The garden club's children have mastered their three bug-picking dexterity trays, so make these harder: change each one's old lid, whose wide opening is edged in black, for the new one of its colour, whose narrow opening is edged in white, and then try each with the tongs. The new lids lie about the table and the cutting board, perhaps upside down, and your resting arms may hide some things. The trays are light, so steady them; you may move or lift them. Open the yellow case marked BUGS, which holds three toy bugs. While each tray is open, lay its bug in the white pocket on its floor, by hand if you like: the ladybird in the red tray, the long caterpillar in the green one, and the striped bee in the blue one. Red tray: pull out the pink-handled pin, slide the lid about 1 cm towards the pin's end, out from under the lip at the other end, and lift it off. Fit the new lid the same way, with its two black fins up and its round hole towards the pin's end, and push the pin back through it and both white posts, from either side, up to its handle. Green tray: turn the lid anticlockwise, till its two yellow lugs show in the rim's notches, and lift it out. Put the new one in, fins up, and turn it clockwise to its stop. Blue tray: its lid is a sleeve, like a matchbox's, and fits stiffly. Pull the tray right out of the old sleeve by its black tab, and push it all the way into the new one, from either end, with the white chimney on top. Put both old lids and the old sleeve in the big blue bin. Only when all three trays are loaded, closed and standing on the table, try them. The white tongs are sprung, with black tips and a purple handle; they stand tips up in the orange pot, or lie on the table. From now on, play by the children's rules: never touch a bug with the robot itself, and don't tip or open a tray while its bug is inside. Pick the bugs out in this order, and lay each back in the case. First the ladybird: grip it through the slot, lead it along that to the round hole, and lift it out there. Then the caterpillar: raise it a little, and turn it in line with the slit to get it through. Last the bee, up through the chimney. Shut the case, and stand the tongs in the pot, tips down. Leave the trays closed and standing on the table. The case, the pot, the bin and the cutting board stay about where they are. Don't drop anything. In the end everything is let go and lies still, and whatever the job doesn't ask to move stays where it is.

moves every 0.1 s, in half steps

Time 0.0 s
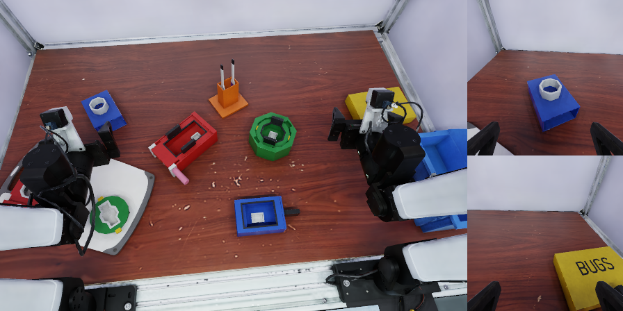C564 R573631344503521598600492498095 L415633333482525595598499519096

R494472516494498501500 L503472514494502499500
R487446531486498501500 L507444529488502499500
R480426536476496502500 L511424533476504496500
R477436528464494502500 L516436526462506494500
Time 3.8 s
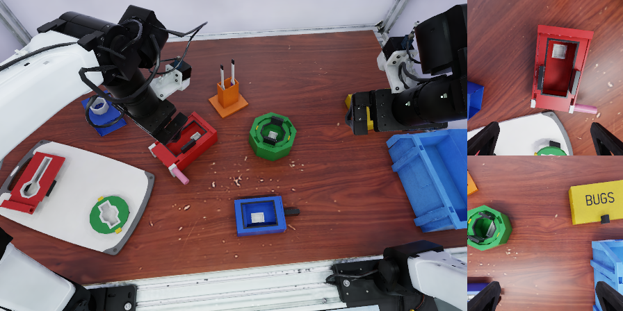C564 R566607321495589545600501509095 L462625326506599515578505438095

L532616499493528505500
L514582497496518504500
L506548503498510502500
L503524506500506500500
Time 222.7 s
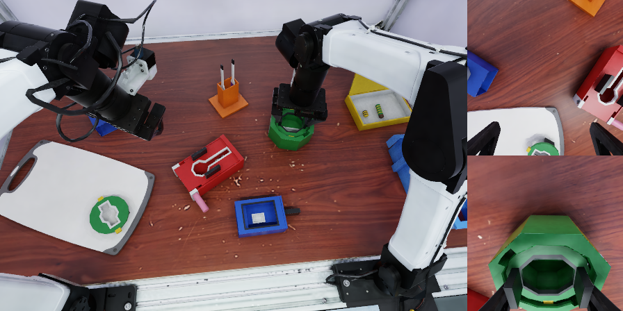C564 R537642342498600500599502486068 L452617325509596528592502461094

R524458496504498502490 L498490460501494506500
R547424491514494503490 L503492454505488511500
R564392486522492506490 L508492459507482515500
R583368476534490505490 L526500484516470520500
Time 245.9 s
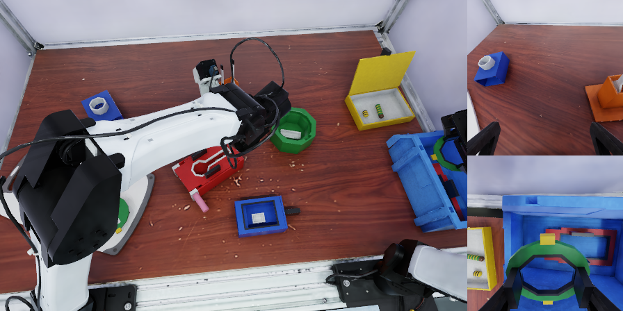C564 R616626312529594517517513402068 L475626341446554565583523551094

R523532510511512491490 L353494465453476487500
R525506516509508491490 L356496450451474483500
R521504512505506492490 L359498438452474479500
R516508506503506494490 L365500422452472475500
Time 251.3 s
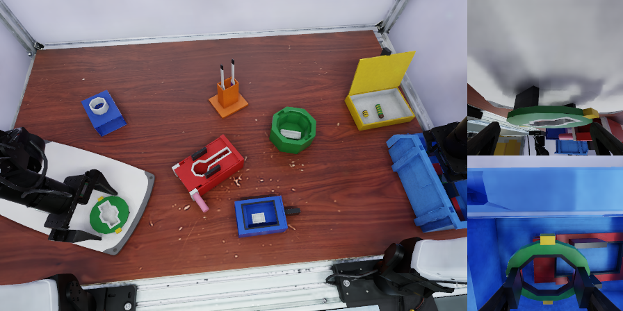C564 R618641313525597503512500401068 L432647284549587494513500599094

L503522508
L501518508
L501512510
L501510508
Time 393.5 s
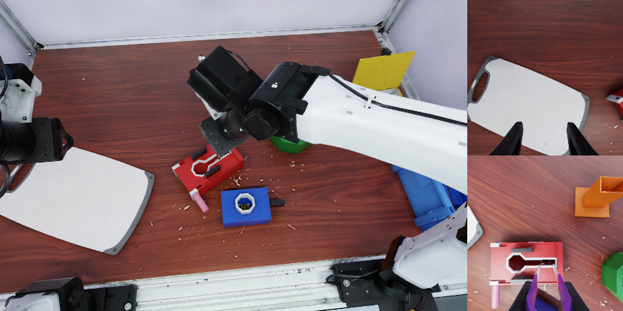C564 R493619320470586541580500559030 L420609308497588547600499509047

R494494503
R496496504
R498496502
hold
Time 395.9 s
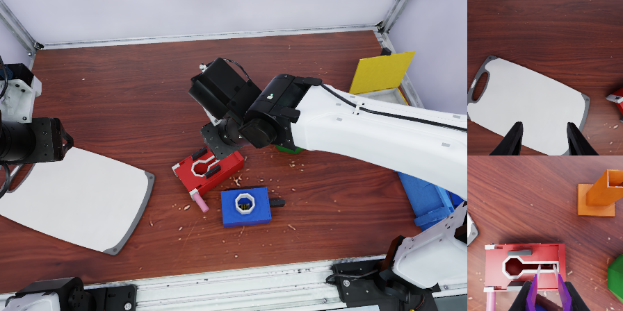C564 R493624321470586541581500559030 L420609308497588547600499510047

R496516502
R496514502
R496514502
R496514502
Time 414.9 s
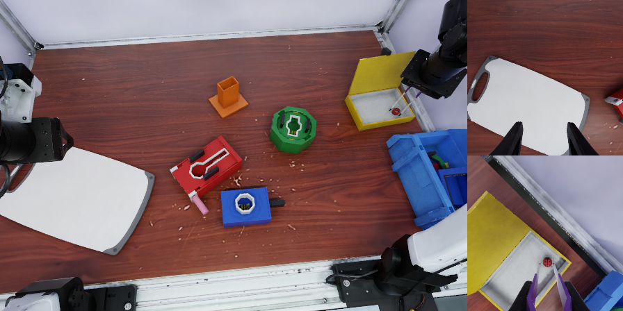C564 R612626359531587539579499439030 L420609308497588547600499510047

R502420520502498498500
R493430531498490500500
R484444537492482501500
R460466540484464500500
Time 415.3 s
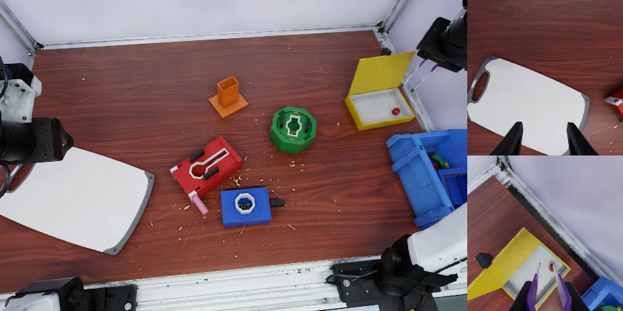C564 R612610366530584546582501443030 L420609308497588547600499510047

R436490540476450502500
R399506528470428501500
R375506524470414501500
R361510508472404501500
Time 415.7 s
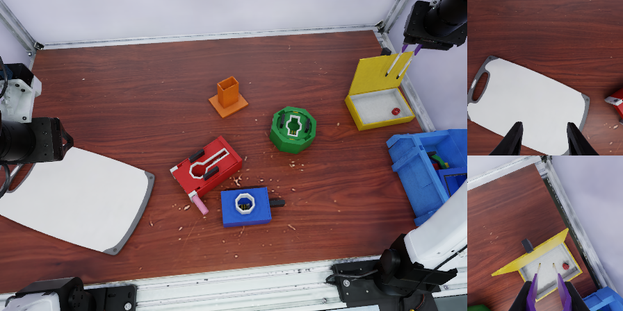C564 R597606372515587546596497474030 L420609308497588547600499510047

R353512500474398501500
R353518484476394502500
R352520475480392502500
R353522463485390505500
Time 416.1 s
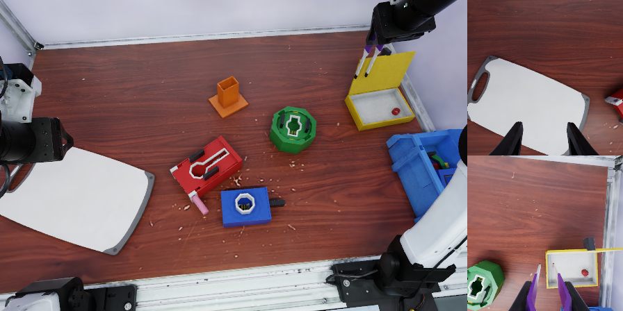C564 R575605370492591541597497525030 L420609308497588547600499510047

R354520455489390505500
R357518446493390507500
R358518434497390510500
R367522419499392512500
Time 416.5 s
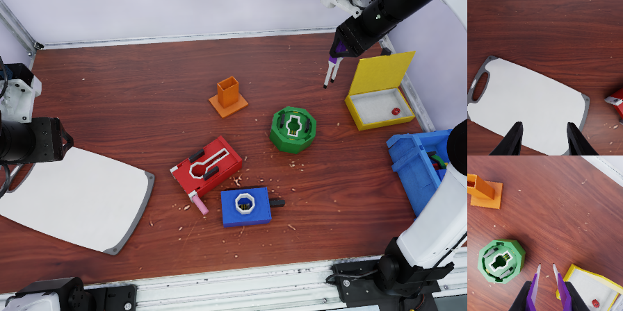C564 R554607362471591530570499571030 L420609308497588547600499510047

R377524405503396514500
R401518402506410517500
R421514406510424519500
R448522420510444517500
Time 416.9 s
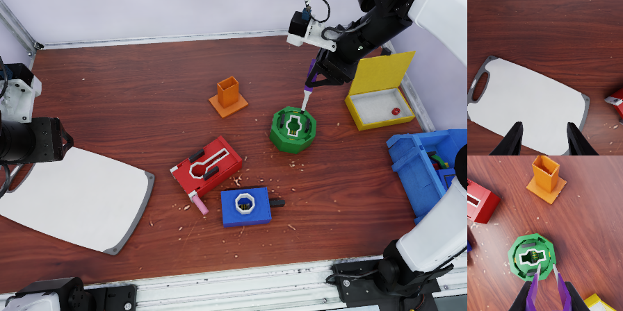C564 R540612347456589514534502594030 L420609308497588547600499510047

R467532430509460515500
R478522458505474513500
R482508482503484510500
R482494500503490508500
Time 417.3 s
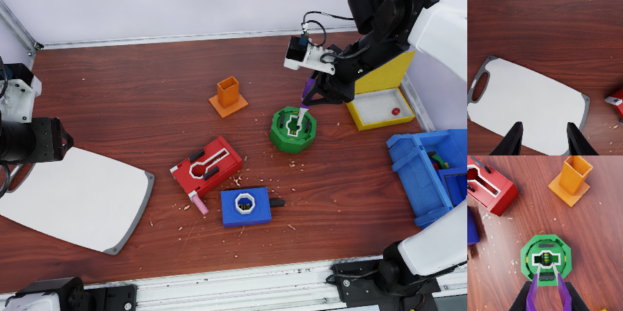C564 R539616340452587511522499598030 L420609308497588547600499510047

R486496499501494506500
R486498495497496506500
R489498493495496506500
R491498491495498506500
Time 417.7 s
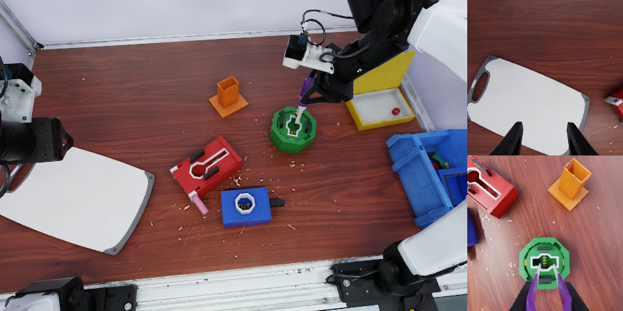C564 R538615341450586512520499598030 L420609308497588547600499510047

R493500493
R497502494
R498502496
R500502498
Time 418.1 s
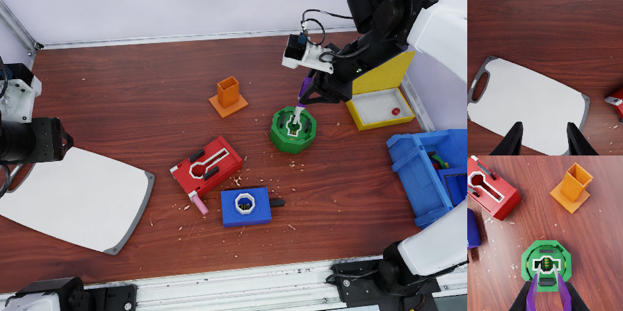C564 R537615340449585511520499598030 L420609308497588547600499510047

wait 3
R504508502
R506512503
R508518503498504498500
R510524501
R510522503
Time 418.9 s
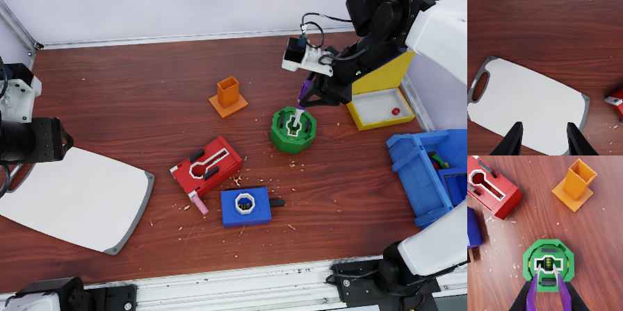C564 R537616339449585509520501598030 L420609308497588547600499510047

R510518505
R507512507
R506510505
R506508505
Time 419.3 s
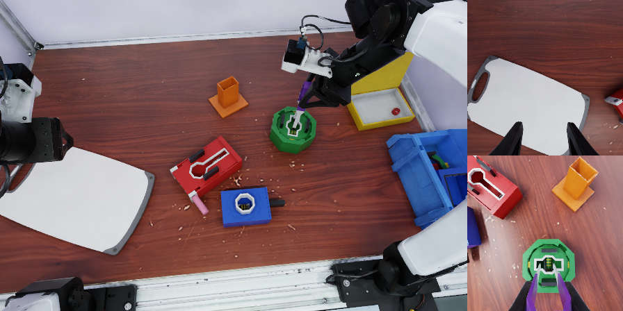C564 R537617339449585510520501598030 L420609308497588547600499510047

R506508505
R508508505
R506508503
R506508503
R506504503
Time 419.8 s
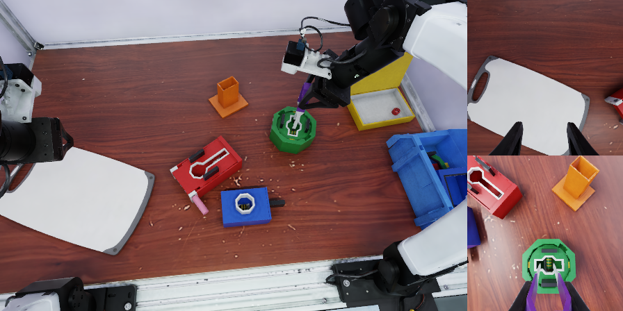C564 R537618339449585510520501598030 L420609308497588547600499510047

R504502502
R504502502
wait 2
R504502504
R503500506502502500500
R501500506
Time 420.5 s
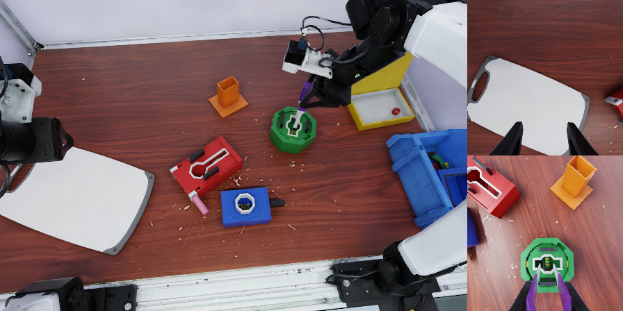C564 R538618340449585511521500598030 L420609308497588547600499510047

R500500504
R500504502
R500508502
R500510502
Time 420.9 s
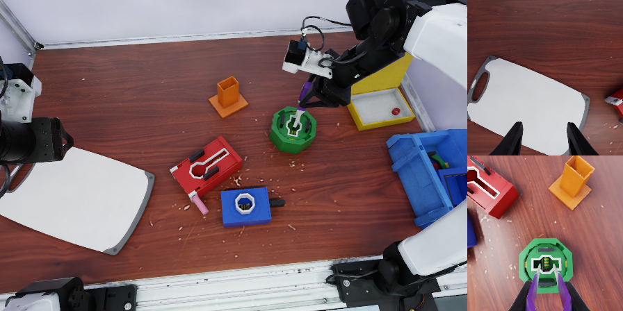C564 R538618340449585511522500598030 L420609308497588547600499510047

R500512502
R500512504
R500512504
R500510504
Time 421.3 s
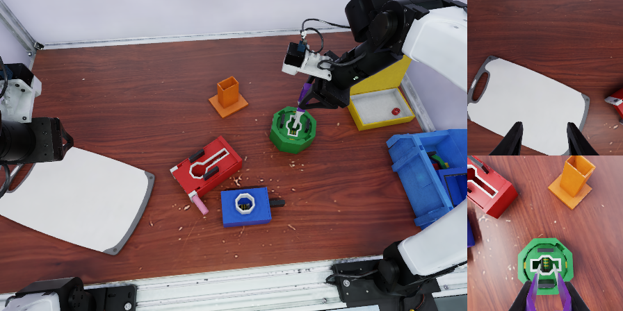C564 R538620341449585511522500598030 L420609308497588547600499510047

R500508502
R500506502
R500504502
R500504502
R500504502
R500504502
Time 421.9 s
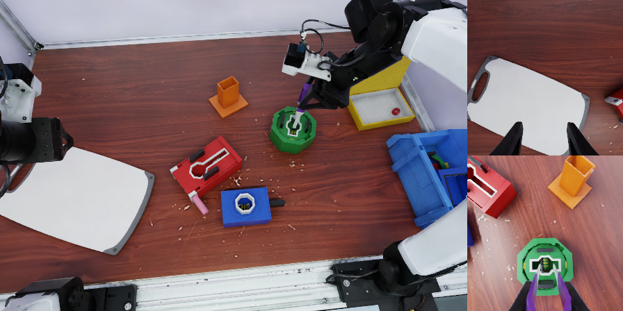C564 R538620341449585511522500598030 L420609308497588547600499510047

hold
hold
hold
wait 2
R496510498
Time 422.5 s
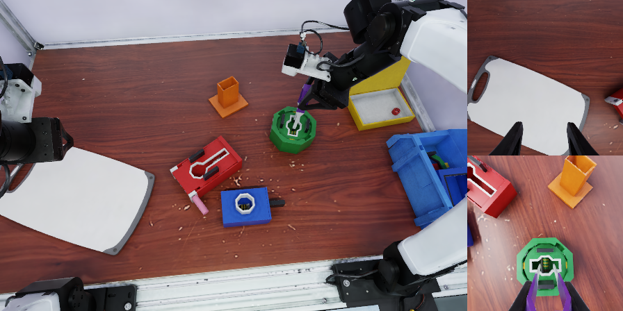C564 R538621341449585511522500598030 L420609308497588547600499510047

R492520495500498500500
R493524493
R493524493
R494520497
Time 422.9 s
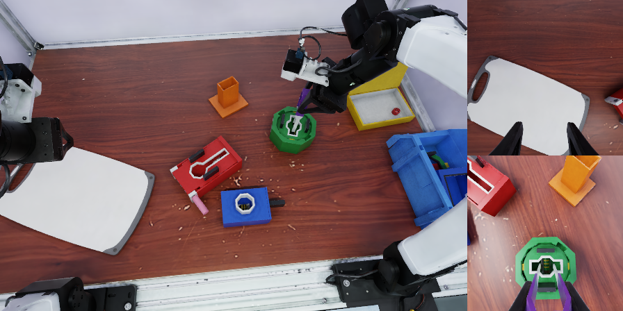C564 R538624340449586511522500598030 L420609308497588547600499510047

R494520497
R494516497
R494518497
R494518497
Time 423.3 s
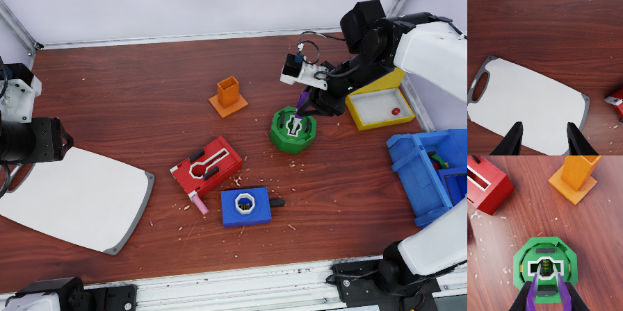C564 R538626341449585511522500598030 L420609308497588547600499510047

R494514495
R494510495
R494506495
R494504495
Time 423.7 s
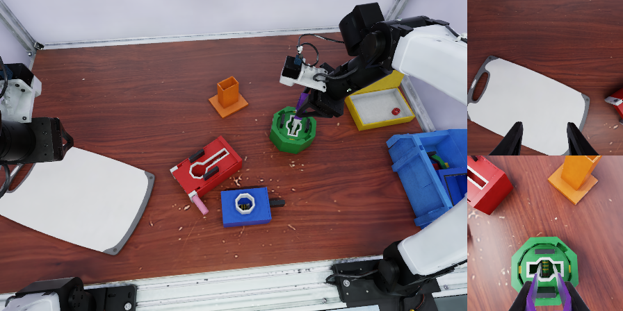C564 R538627341449585512522499598030 L420609308497588547600499510047

R495504493
R495504493
R495504493
R496502496
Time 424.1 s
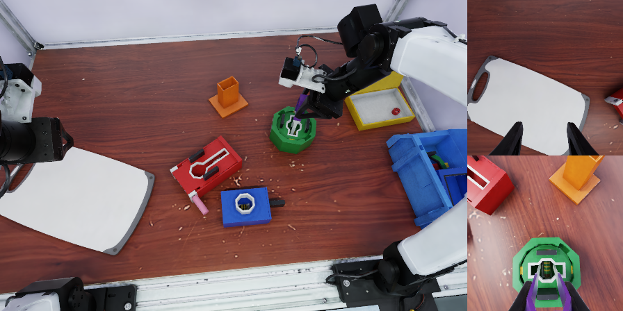C564 R537628340449585511521500598030 L420609308497588547600499510047

hold
hold
R500498500500500500483
R500498500500500500483
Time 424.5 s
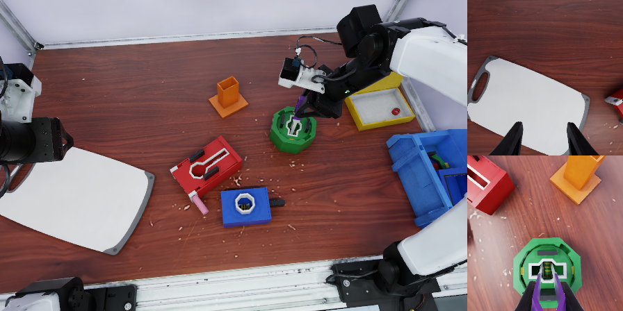C564 R537628340449585511522500598020 L420609308497588547600499510047

R500498500500498500491
hold
hold
hold
R500500500500500500506
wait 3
R500494500
R500488500
R500482502
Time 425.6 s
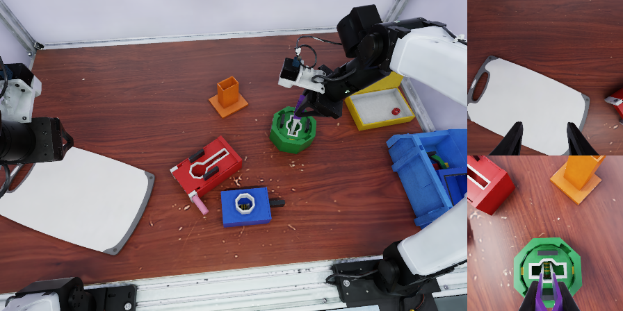C564 R537628340449585511522501598017 L420609308497588547600499510047

R500476504
R500480504
R500486502
R500492502502512500500
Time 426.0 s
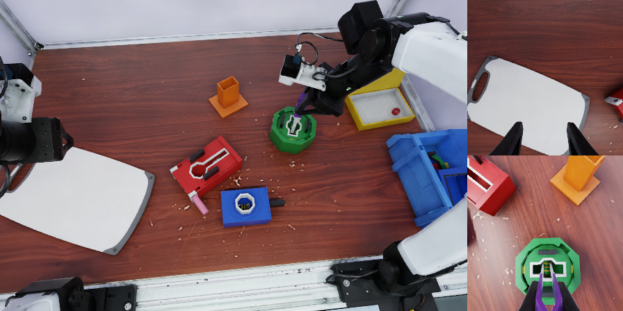C564 R537626340449586510522501598018 L420609308497588547600499510047

R500490504502524500500
R500492502502536500500
R502488504504542500500
R504482504506546503500
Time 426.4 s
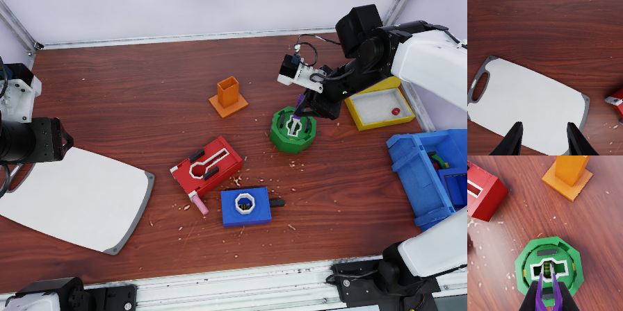C564 R537627340452586516535502594018 L420609308497588547600499510047

R503484506504548502500
R503486510506550503500
R505486513506550503500
R505486513506550503500
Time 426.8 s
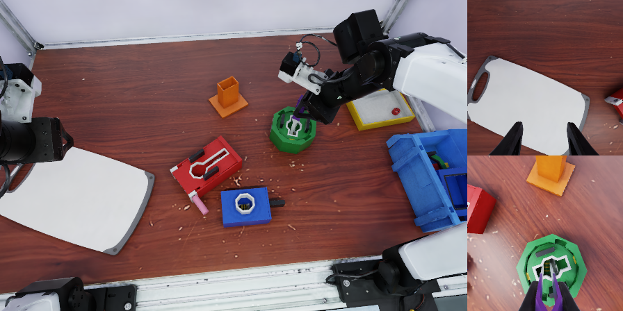C564 R537627339457587525554502584018 L420609308497588547600499510047

R505486513506550503500
R505486513506538501500
R505486513508526503500
R507486513508516503500
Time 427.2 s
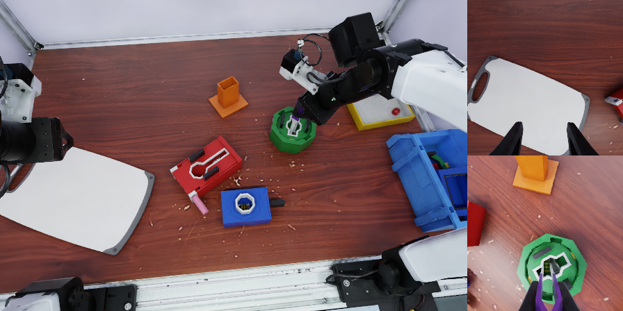C564 R537627339462587530566503575018 L420609308497588547600499510047

R505486511510510501500
R505486511510506501500
R505486511510506501500
R503486508508504501500
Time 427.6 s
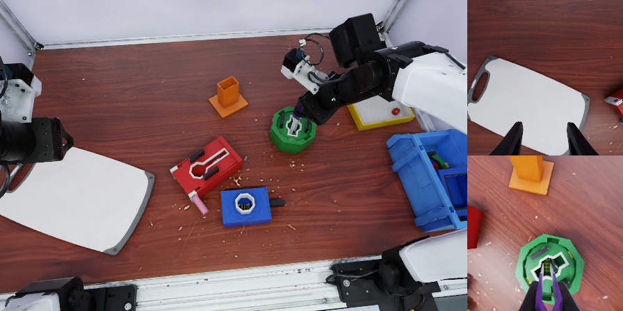C564 R537627340463587533568502573018 L420609308497588547600499510047

R501488506506502501500
R500492504
R500496502
hold
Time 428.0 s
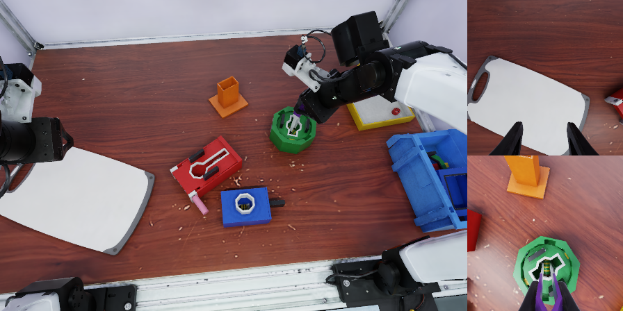C564 R537626341463586535569500572018 L420609308497588547600499510047

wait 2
R500498500500510502500
R500498502500522502500
R502500502500532500500
R502500502500536500500
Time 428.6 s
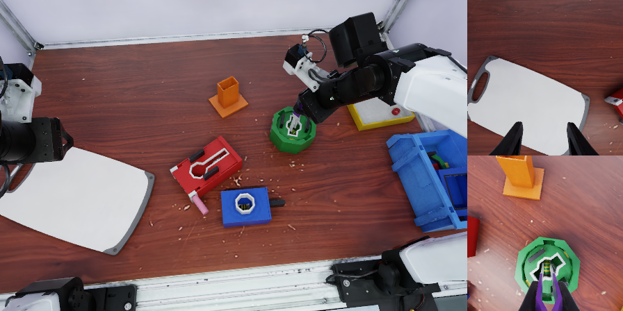C564 R537625341466586538575500566018 L420609308497588547600499510047

R504502502500540500500
R506502505500542500500
R508502505500542502500
R507500507500544502500
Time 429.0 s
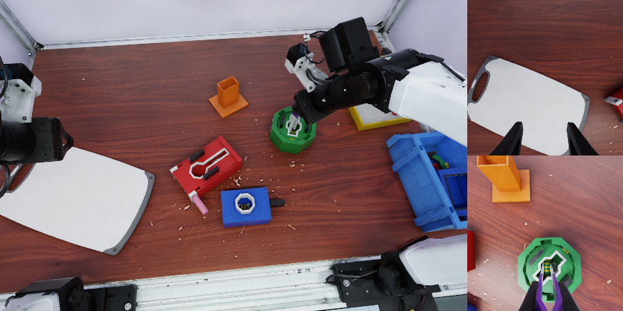C564 R537625341473586543586501552018 L420609308497588547600499510047

R509500507500544500500
R508500505502544500500
R508500505502532500500
R509500507502522500500
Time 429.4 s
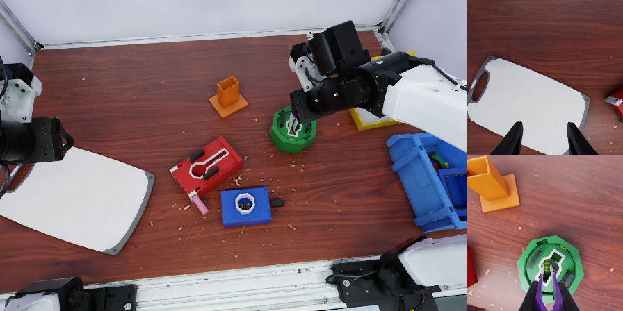C564 R537626341481586547593501536018 L420609308497588547600499510047

R509500507502514500500
R508500505502508498500
R506500505
R504500502
